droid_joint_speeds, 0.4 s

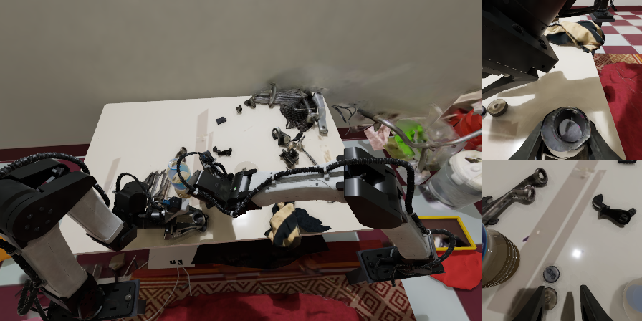R joints 70 133 99 -24 33 39, 278 83 45, 67 22 -71, 35 -94 4, 34. L joints -30 110 14 61 56 29, 178 137 28, -1 -95 -31, -100 1 0, 39. Camera -77 43 691, 55 -7 -83, -12 -99 0

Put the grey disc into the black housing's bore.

[0.02, 0.09, 0.06, 0.00, 0.02, 0.02, 0.63, 0.01, -0.01, 0.01, -0.05, 0.02, 0.02, 0.64]
